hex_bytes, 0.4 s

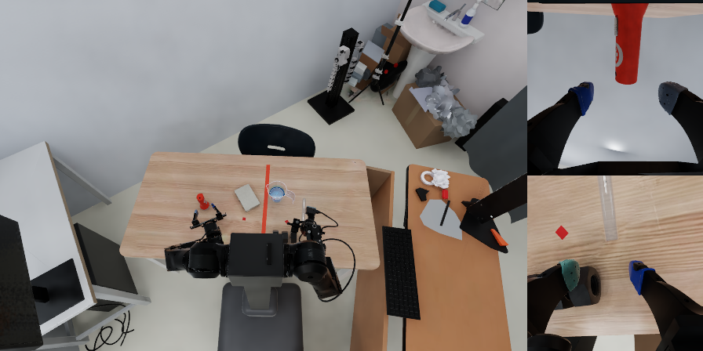R 158 1226 387, -4 94 34, 96 13 -23, 51. L -295 1190 469, -37 16 91, -93 1 -38, 70. Camera 1292, -2 88 47, 100 2 0

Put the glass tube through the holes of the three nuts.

86481082973F8AA66F79480080080080080080041E
